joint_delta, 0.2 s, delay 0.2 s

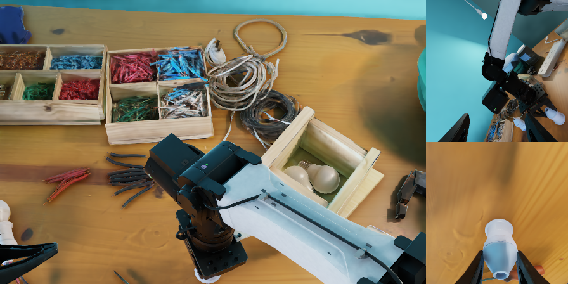R joints 45 128 108 -69 -1 110, 305 -1 53, -1 2 -100, -91 -41 0, 38. L joints 0 38 13 43 64 38, 201 156 272, 42 -90 13, -50 -34 -80, 63. Camera 30 18 792, 55 -3 -84, 1 -100 4

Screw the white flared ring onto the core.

R498497494509490505494 L500500500500500500501
